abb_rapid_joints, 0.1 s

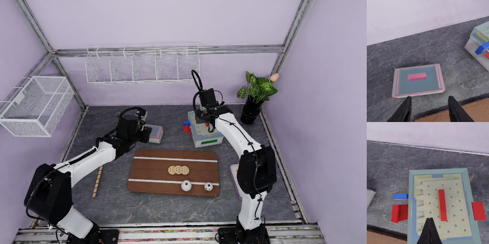R joints 19 108 98 -38 7 7, 494 -166 188, 66 9 -75, 14 -99 1, 0. L joints -25 94 64 -6 -7 -3, 438 114 164, 78 -25 -57, -32 -95 -3, 46. Camera -118 -63 881, 64 -1 -77, -2 -100 -1
T_ROB_R: MoveAbsJ [18.6,108.2,97.7,-38.3,7.3,6.5], vmax, fine, tool0;
T_ROB_R: g_MoveTo 0.0;
T_ROB_L: MoveAbsJ [-25.5,93.7,64.4,-5.5,-7.2,-2.7], vmax, fine, tool0;
T_ROB_L: g_MoveTo 46.2;

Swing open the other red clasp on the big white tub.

T_ROB_R: MoveAbsJ [13.6,107.5,96.9,-39.3,1.8,1.3], vmax, fine, tool0;
T_ROB_L: g_MoveTo 45.9;
